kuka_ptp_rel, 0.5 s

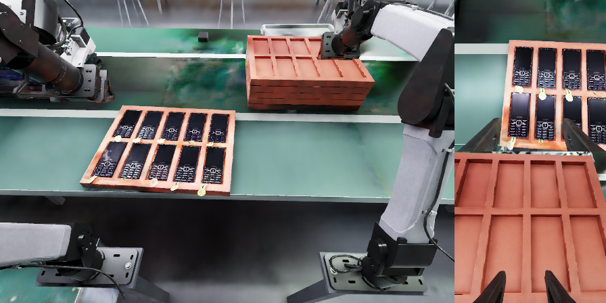R joints 1 123 116 -37 1 0, 589 -302 191, 71 0 -71, 0 -100 0, 44. L joints 2 71 72 -56 2 1, 318 322 223, 55 1 -83, 1 -100 0, 65. Camera -98 8 544, 62 1 -78, 2 -100 0

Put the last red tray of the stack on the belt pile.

R: PTP_REL {A1 -0.06, A2 0.25, A3 0.65, A4 -0.59, A5 -0.14, A6 0.03}
R: GRIP(44.7)
L: GRIP(65.7)
